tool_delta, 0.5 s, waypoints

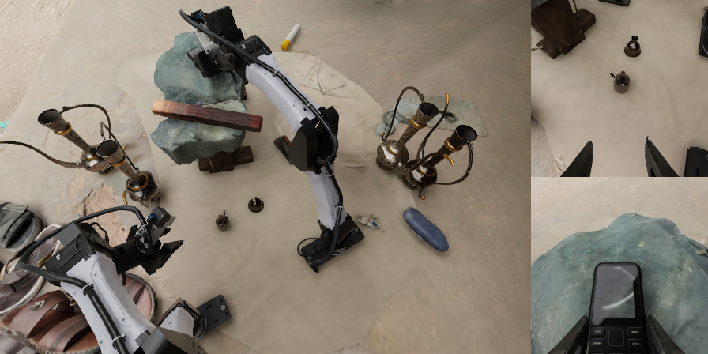R -176 506 660, -56 54 63, 75 1 66, 50. L -233 644 177, 49 70 52, 74 -2 -67, 45. Camera 823, 0 88 48, 100 0 0

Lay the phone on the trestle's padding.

R502496509499501500457 L500500500500500500501
